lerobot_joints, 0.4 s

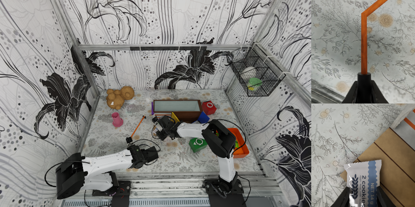R joints 47 115 69 -12 2 3, 326 35 23, 38 36 -85, 69 -72 1, 40. L joints -65 70 39 -59 -28 -89, 147 189 79, 44 22 -87, 41 -91 -2, 17. Camera -146 69 908, 64 -1 -77, -2 -100 0
{"right_j1.pos": 47.0, "right_j2.pos": 115.5, "right_j3.pos": 69.0, "right_j4.pos": -12.3, "right_j5.pos": 1.8, "right_j6.pos": 2.6, "right_grip.pos": 45, "left_j1.pos": -65.2, "left_j2.pos": 69.6, "left_j3.pos": 38.8, "left_j4.pos": -59.5, "left_j5.pos": -28.1, "left_j6.pos": -88.6, "left_grip.pos": 19}

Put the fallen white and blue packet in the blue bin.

{"right_j1.pos": 47.0, "right_j2.pos": 112.1, "right_j3.pos": 72.4, "right_j4.pos": -18.9, "right_j5.pos": 1.7, "right_j6.pos": 2.5, "right_grip.pos": 43, "left_j1.pos": -65.2, "left_j2.pos": 69.6, "left_j3.pos": 38.8, "left_j4.pos": -59.5, "left_j5.pos": -28.1, "left_j6.pos": -88.6, "left_grip.pos": 0}
